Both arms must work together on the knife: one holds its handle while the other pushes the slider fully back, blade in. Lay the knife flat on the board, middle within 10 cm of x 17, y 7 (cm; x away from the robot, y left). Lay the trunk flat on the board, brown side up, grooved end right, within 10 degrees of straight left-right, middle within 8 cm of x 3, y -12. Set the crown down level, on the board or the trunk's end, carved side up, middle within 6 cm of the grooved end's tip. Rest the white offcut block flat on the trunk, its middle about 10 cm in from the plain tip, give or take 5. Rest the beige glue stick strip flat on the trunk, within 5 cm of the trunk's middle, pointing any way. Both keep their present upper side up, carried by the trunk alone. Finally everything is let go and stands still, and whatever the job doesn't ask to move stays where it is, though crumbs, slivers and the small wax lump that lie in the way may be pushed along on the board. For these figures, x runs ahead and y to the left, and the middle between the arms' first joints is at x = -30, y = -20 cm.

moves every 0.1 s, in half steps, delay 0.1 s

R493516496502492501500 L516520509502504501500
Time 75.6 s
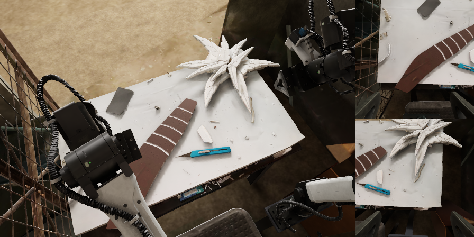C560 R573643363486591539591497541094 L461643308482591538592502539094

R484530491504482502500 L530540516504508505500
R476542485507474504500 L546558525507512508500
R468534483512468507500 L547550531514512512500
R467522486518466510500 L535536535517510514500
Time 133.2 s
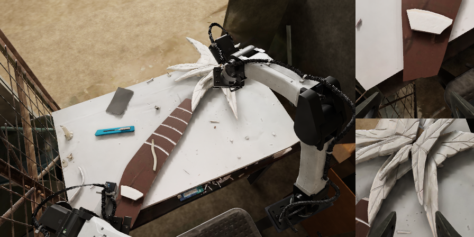C560 R540692401507593536600493499053 L454700275501598521598503480094

R503524548497492505500 L503536490487520502500
R504524546497494505500 L505534491488518500500
R501524539497494505500 L505530491490516501500
R497522535499494506500 L505526491490514501500
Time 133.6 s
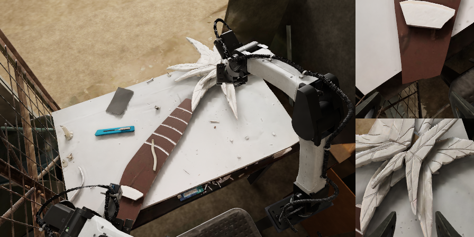C560 R543694405507594534600492501053 L454703275501598519597504475094

R493520533499496506500 L505524491491514500500
R495520534500496504500 L505522491491514500500
R494520536500496504500 L507522492491514500500
R497520535499496506500 L509524491490512497500
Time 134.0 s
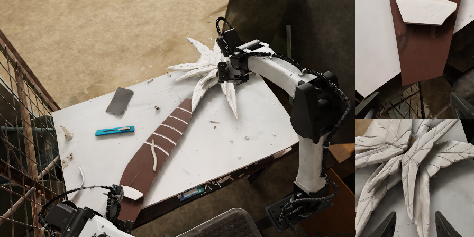C560 R545695407507594534600492502053 L454705274500598517596505471094

R493518528499498506500 L507520492492510498500
R491518525501498507500 L507516492492508498500
R487516520501498507500 L507514492492508498500
R485516519501498507500 L507514492492508498500
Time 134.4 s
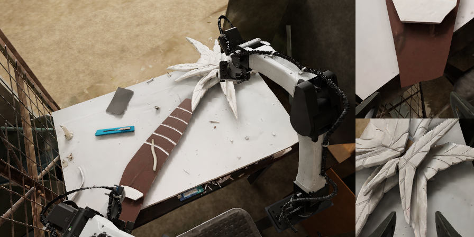C560 R546695408507594534600491502053 L454706274500599517595505470094

R485516519501498507500 L507514492493508496500
R487516520501498507500 L507512492495506497500
R487514520502498505500 L505506496
R489506519504498505500 L502502496
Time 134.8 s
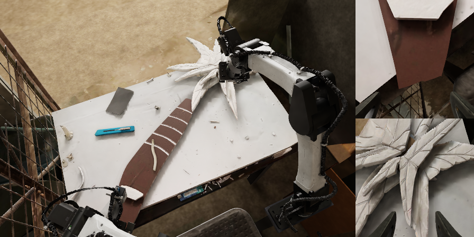C560 R545698409506595532600492503053 L454707273502599514594503467094

R491496516504498505500
R494492511505500503500
R498494508
hold
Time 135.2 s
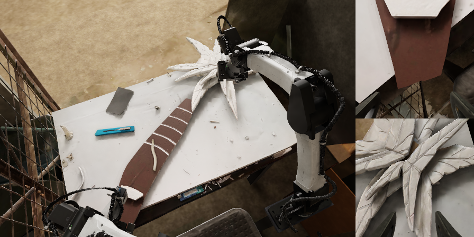C560 R544697411504594534600495503053 L454708273501599514594503466094

hold
hold
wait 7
R496520516 L501514498
R488540534 L502528496500496500500
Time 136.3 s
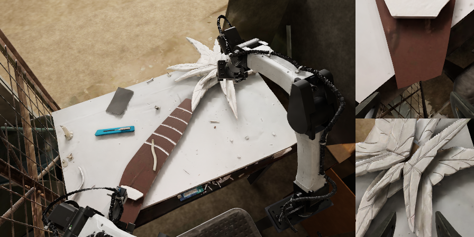C560 R544697411504594534600495503053 L454708273502599514594503466094

R486552542 L503540499
R487550541 L500542504
R493534526 L496530516
R496518520505500503500 L497520526502496505500
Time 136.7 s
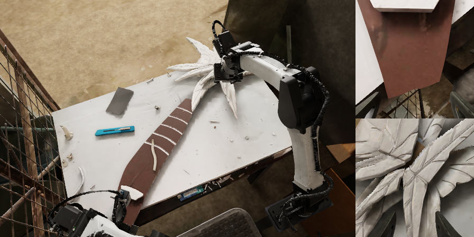C560 R542708416506595531600493503053 L456714273504599513594501466094

R496508516505500503500 L500512534502496505500
R499510511 L503510536501494503500
R500512504 L506508531501492503500
R500514500 L507506529501492503500
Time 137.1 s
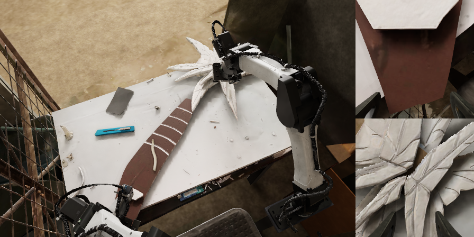C560 R541708418504594534600495503053 L457715278503599513593502464094

R501512498 L503504520501492503500
R502512496 L499504511501492503500
R502512496498500499486 L495502504499492502492
R502512496498500499486 L496502503499494502492
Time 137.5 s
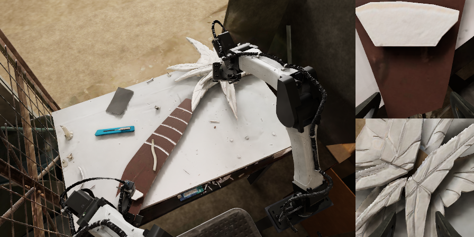C560 R541708418504594535600495502047 L458715280502599514594502466090

R503512495498500499492 L496502503499496502495
R503512495 L498502504
R502508496 L498502504
hold
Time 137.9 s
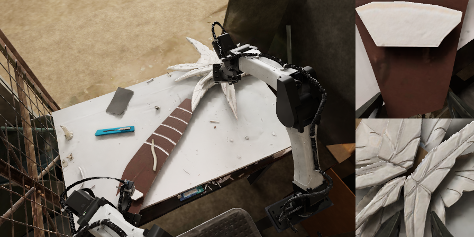C560 R541709417504594534600494503040 L458715280502599513594503467086

R500500500500500500460 L498502499500498500460
R500500500500500500460 L500502500500500500460
R500500500500500500474 L501502498500500500460
R500500500500500500473 L501502498500500500460
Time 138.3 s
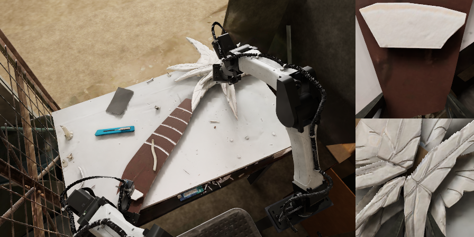C560 R541709418504594534600495503027 L458715280501599513594503467077

R500500500500500500473 L501500498500500500460
R500482500
R500464500
R505442491 L501490498
R507426483 L501482498
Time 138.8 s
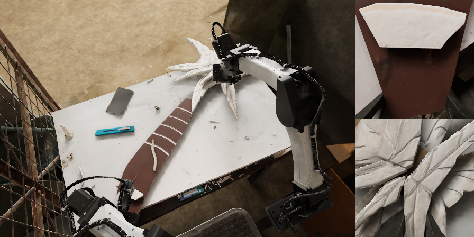C560 R542709417505594533600494503027 L458715280501599514594503467077

R509418480 L501476498
R515396465 L501458498
R521376450505500503490 L501440498
R516386459507500504490 L499442502
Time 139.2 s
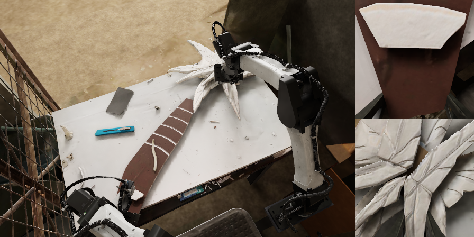C560 R543704413506595531600493503027 L458714280502599513594502467077

R512412470507500504490 L498454504
R506446481 L503470499
R505466482 L505476498
R504464484 L502476501
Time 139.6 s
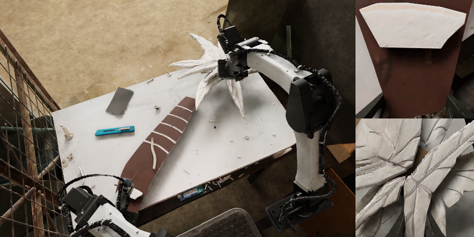C560 R544698411505594533600494503027 L458711280502599513594503467077

R502462488 L499474502
R501462489 L498478504
R499464493 L498484504
R497478496 L502494501
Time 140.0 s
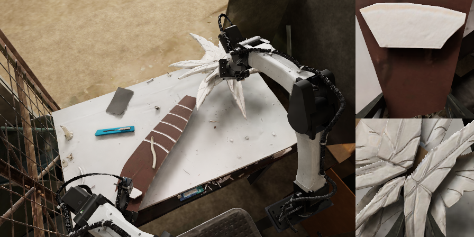C560 R545693410504594534600494503027 L458708280501599513594504467077

R498496499
R498508499
R499508502
R497506501
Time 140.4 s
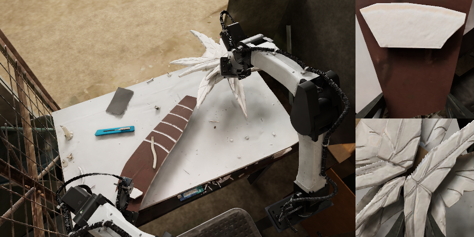C560 R545692410504594534600495503027 L458708280501599513594503467077

R499506502 L498498504
R499506502
R499506502
R499506502
R499506502
R499506502
R505506491 L494500511500506500490
R508506482500498500490 L492500518500510500490
R516504463500496500490 L487502532501520498490
R519484458505494503490 L488510539499528497490
R521460450512492507490 L482512549497536496490
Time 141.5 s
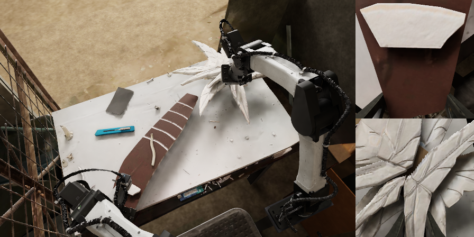C560 R549699403508596527600491503027 L455707284501599513593504463077

R520452447516488509490 L479512559499544497490
R521460441514486508490 L473512565499548497490
R522470439512486507490 L476514564499550497490
R522476439510486508490 L479516564499550497490
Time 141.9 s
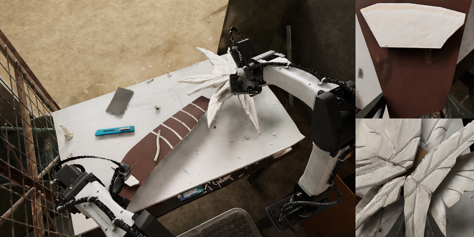C560 R554695390506595530599492507027 L449706294503599513583505445077

R523478437510486508490 L482516561498552495490
R523478437510486508490 L484520558497552494490
R526482437510486508490 L486522554495552493490
R528490438510486508490 L490530552495552493490
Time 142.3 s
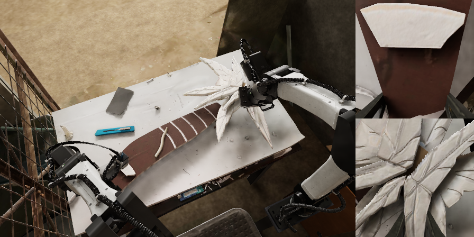C560 R560695377504595531599492512027 L443707305504599513569507428077

R528500438508488507490 L494534549493552492490
R525514443508488507490 L503544527493540492490
R520522452508488507490 L512550507491526491490
R511514472508490507490 L518546492491516491490
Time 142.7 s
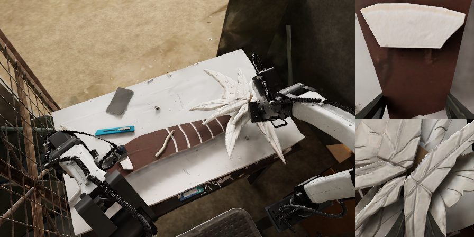C560 R566698364503595531598492516027 L439709312506599512554507416077

R503516486510490508490 L516542491493510492490
R497516496511490509490 L516542493493508492490
R498522495510490508490 L516542493495508493490
R496516498510492508490 L516544493495508493490
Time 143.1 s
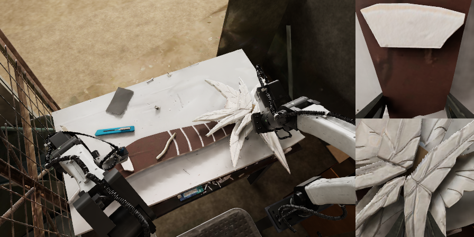C560 R568704359502595530598492519027 L439710312507599511553506415077

R493504508510494508490 L516542493495508493490
R491502511510494508490 L516542493495506493490
R490502515510496508490 L516542493495506493490
R491506511508496507490 L516542493495506493490
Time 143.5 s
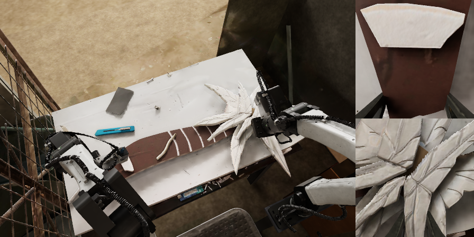C560 R568706359501595531598492520027 L439710312507599512553506415077

R491508511508496507490 L516542491495506493490
R491510511506496506490 L514534492495506493490
R491512511506496506490 L506518497496506498490
R491510511504496505490 L499504502
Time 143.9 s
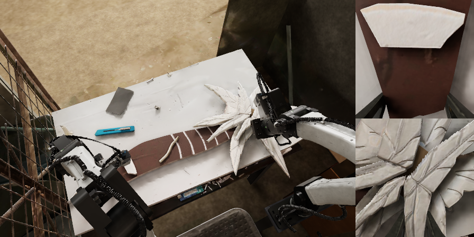C560 R568708359500594533598493520027 L441715311511599509552502414077

R492508510504496505490
R493504508503496504490
R494504506 L498500495
R494504506 L498500495
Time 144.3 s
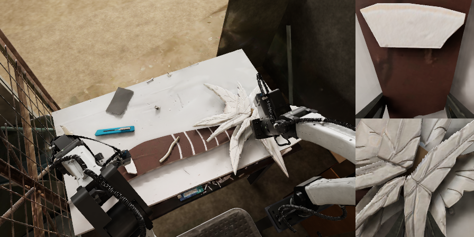C560 R568708360500594534598493520027 L441715312511599510551503414077

R494504506 L498500495
R495504504 L498500495
R496504503 L498500495
L498500495
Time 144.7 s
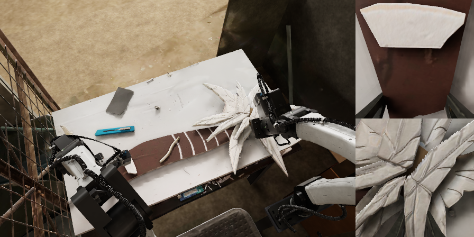C560 R567708360498594535597494522027 L441715312511599510550503414077

L498500495
L500500496
L500500496
R502502496 L500500496
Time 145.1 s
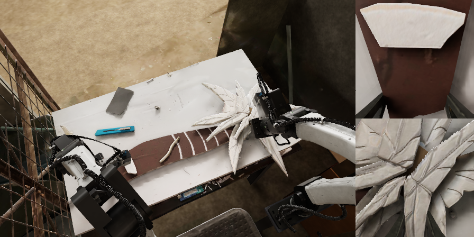C560 R567708361498594535597494522027 L441715312510599510550503414077

R502502496
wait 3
R502502496
hold
hold
R502502496500502500522 L501500498498500499517
R502502496500500500522 L501500498498500499517
R501500498500502500518 L501500498500500500515
R499492506 L502496505504496497500
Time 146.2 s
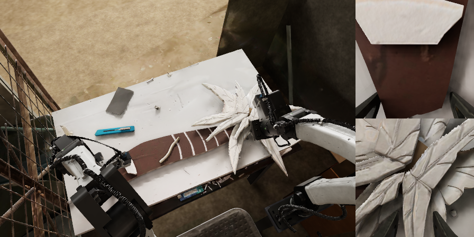C560 R567710359498594533597494522047 L441716310509599506549501413093

R498490508 L501496510506496497500
R496490507 L503496511506496497500
R496460507 L503466511506496497500
R496430507 L501436510506496497500
R500400500504498502500 L507404504505486498500
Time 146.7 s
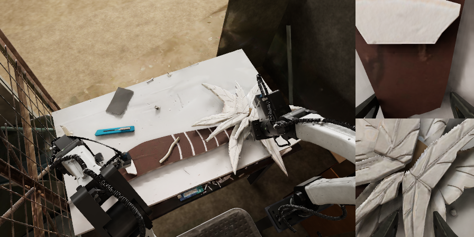C560 R567707360498594533597494522047 L441714310510599505549500413093

R504384489502494501500 L511382497507476499500
R514388462498492499500 L527370480507464499500
R522398444493488496500 L533366473507454499500
R525420434490488497500 L537386466505454498500
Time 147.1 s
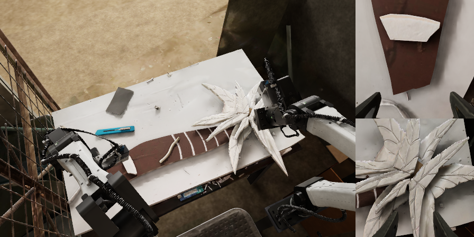C560 R567689360496592538597495523047 L443699308508599508557502418093

R525434434490488497500 L535404465504456497500
R518462451490490497500 L524438477504468497500
R512480466492492498500 L513460489504478497500
R506490481495494497500 L505474498505486498500
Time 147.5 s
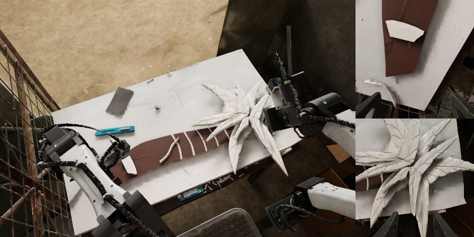C560 R570681353495594535596495527047 L448690304508599507568500427093

R502490488 L501478503509490500500
R499488493 L499478506508490502500
R498486495 L498478508510492503500
R499486497 L497478505510494503500
